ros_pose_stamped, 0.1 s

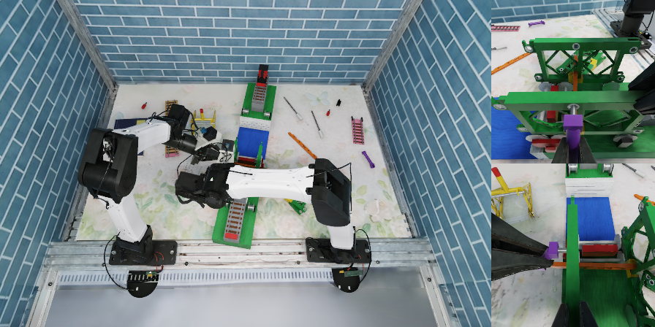R 219 41 163, 76 -14 -64, -19 -98 -2, 11. L 284 66 135, -17 -91 -38, -98 18 -1, 9. Camera -171 13 890, 49 -3 -87, -1 -100 2
right_pose: {position: {x: 0.2194, y: 0.0412, z: 0.1630}, orientation: {x: 0.900, y: -0.089, z: 0.425, w: 0.034}}
right_gripper: {position: 0.0113}
left_pose: {position: {x: 0.2844, y: 0.0657, z: 0.1350}, orientation: {x: 0.530, y: -0.640, z: 0.357, w: 0.426}}
left_gripper: {position: 0.0093}

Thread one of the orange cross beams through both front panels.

right_pose: {position: {x: 0.2194, y: 0.0411, z: 0.1630}, orientation: {x: 0.900, y: -0.089, z: 0.425, w: 0.034}}
right_gripper: {position: 0.0000}
left_pose: {position: {x: 0.2841, y: 0.0622, z: 0.1343}, orientation: {x: 0.529, y: -0.642, z: 0.357, w: 0.425}}
left_gripper: {position: 0.0000}
